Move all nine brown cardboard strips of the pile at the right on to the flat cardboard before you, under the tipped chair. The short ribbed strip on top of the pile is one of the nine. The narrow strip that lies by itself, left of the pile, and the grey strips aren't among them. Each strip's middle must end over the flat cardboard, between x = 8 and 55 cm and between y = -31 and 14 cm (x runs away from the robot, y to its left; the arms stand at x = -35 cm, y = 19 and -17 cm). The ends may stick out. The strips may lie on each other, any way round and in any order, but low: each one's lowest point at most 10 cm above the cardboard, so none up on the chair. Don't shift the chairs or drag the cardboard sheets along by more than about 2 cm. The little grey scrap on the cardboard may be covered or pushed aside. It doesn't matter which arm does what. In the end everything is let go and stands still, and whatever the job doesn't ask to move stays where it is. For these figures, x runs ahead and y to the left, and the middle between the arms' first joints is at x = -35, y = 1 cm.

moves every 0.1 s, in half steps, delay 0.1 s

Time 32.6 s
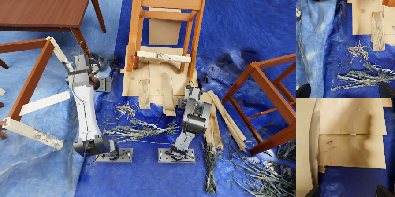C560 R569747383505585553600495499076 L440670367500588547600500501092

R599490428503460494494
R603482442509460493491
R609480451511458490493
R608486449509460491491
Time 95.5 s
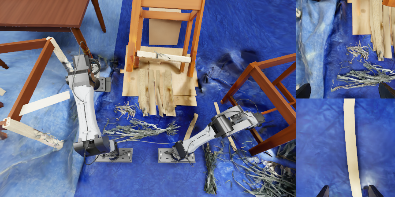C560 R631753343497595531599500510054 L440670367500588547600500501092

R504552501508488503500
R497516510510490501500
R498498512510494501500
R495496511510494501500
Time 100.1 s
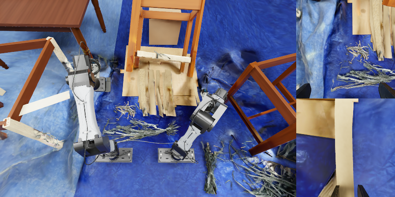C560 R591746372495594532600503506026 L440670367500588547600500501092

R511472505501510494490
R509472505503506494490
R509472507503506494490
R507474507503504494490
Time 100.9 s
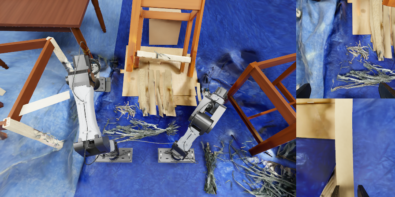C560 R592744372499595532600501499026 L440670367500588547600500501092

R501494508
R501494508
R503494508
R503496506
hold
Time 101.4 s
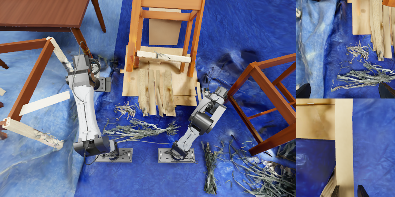C560 R592743372500595532600501499026 L440670367500588547600500501092

hold
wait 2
R450506505
R402510509500498502490
R364516506
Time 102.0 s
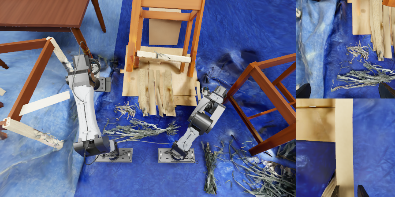C560 R589742374500594534600499501026 L440670367500588547600500501092

R358526497497504506490
R368530505495508505490
R373532517495510505490
R391530545494512503490
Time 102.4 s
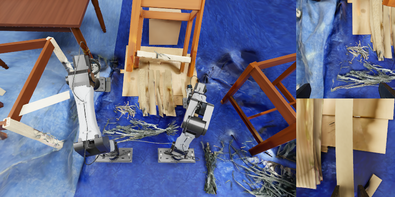C560 R564743379497593536600500508026 L440670367500588547600500501092

R409534562492516503490
R433536590492516501490
R446532610494516499490
R459550602496514499490
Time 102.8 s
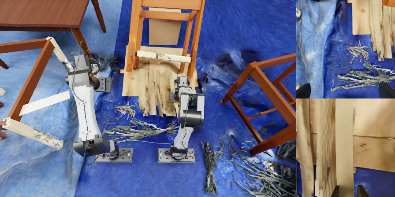C560 R547745393496594535600502508026 L440670367500588547600500501092

R467572587496512499490
R486576544492510499490
R498562514494508499490
R508540501496508497490
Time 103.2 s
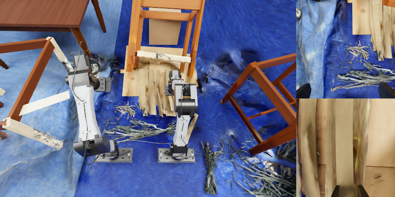C560 R540752406496594534600502505026 L440670367500588547600500501092

R508530499497506496490
R507532495496504497516
R505532493496502499516
R505532491494502499512
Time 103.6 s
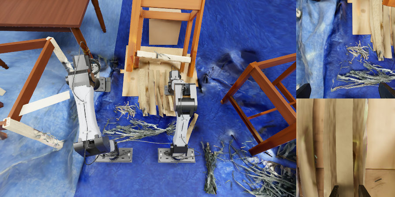C560 R541753408497593536600502503034 L440670367500588547600500501092

R505534489494502499500
R505534489494502499500
R505534489492502499500
R504528487492502499500
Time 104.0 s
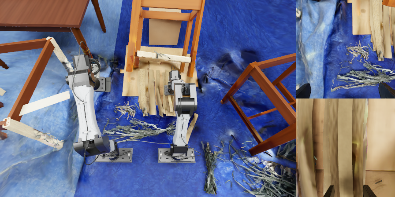C560 R541754408497593535600502503040 L440670367500588547600500501092

R505516491
R503506496
R504502497
R503502496
R504502497
R502502498
R502502498
R499502496
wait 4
R501462510510500499500
R501422524520500499500
R513420474516500498500
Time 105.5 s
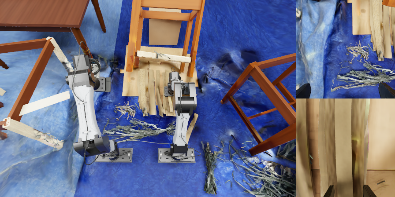C560 R541756407498594534600501502040 L440670367500588547600500501092

R526424420508500499500
R534440378500500500500
R541452369496500499500
R534440374508498499521
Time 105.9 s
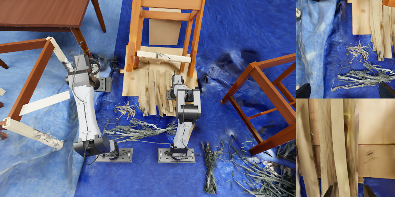C560 R545748392499594533600501500040 L440670367500588547600500501092

R529424383522496499521
R522400394536496499540
R516388405542494500532
R505420443533492502515
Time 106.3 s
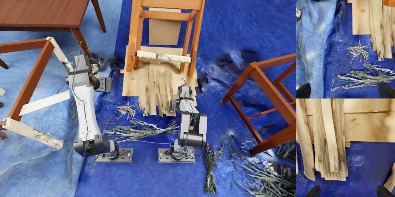C560 R551736370502591542600499497084 L440670367500588547600500501092

R497460478518492502500
R489494495504490503500
R489502495501492504500
R492500497503494504500
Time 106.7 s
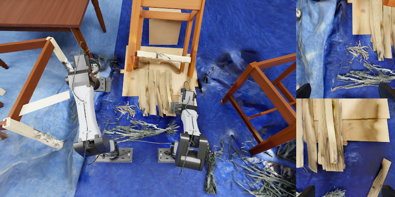C560 R552729366503586551600498497092 L440670367500588547600500501092

R492500497503494504500
R494500497
R496494501
R498492502
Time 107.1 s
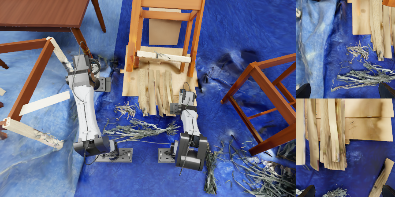C560 R551730365500586550600500500092 L440670367500588547600500501092

R500494502
hold
hold
hold
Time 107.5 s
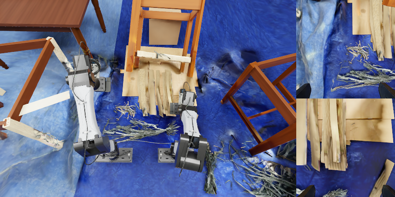C560 R551729365500586552600500500092 L440670367500588547600500501092

hold
hold
hold
hold
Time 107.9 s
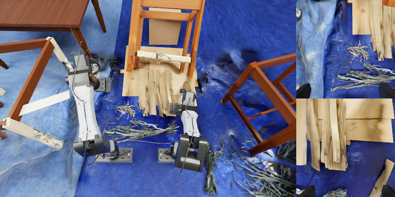C560 R551729365500586551600500500092 L440670367500588547600500501092

hold
hold
hold
hold
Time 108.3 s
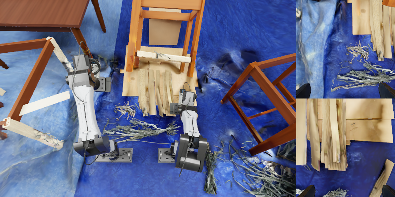C560 R551729365500586552600500500092 L440670367500588547600500501092

hold
hold
hold
hold
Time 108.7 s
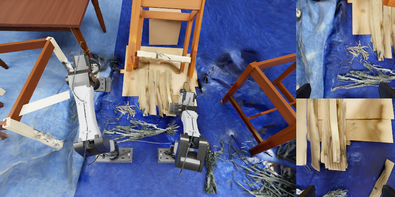C560 R551729366500586552600500500092 L440670367500588547600500501092

done
